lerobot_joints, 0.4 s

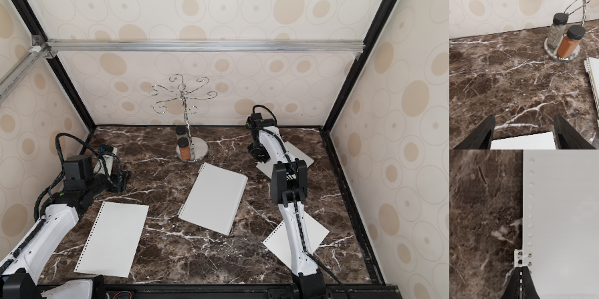R joints 11 152 143 -73 11 58, 531 -238 24, 15 -16 -97, -75 -67 0, 5. L joints 3 67 45 -15 13 9, 358 283 181, 78 -18 -60, -22 -98 1, 68. Camera -124 -57 886, 64 -2 -77, -1 -100 1
{"right_j1.pos": 10.9, "right_j2.pos": 152.1, "right_j3.pos": 142.5, "right_j4.pos": -73.3, "right_j5.pos": 11.3, "right_j6.pos": 58.1, "right_grip.pos": 5, "left_j1.pos": 2.6, "left_j2.pos": 67.1, "left_j3.pos": 44.8, "left_j4.pos": -15.0, "left_j5.pos": 12.7, "left_j6.pos": 8.9, "left_grip.pos": 70}

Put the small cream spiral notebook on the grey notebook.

{"right_j1.pos": 15.3, "right_j2.pos": 142.4, "right_j3.pos": 135.9, "right_j4.pos": -76.9, "right_j5.pos": 12.5, "right_j6.pos": 58.4, "right_grip.pos": 0, "left_j1.pos": 2.6, "left_j2.pos": 67.1, "left_j3.pos": 44.8, "left_j4.pos": -15.0, "left_j5.pos": 12.7, "left_j6.pos": 8.9, "left_grip.pos": 70}
